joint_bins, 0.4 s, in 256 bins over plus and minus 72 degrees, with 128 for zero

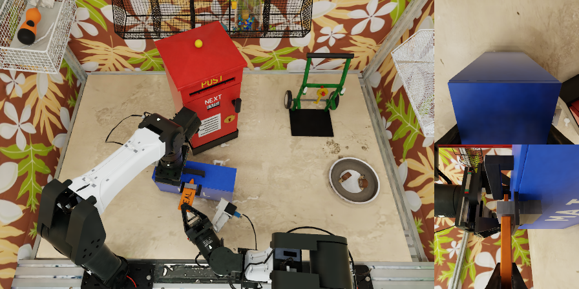R joints 85 115 37 80 49 88, 167 109 132, 81 58 0, 1 -1 -100, 9. L joints -31 101 83 -72 -5 -112, 280 150 115, 2 8 -100, 98 -18 1, 72. Camera -5 10 855, 45 2 -89, 1 -100 -2

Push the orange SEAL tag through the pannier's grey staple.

128 128 128 128 128 128 84 128 128 127 129 128 128 255
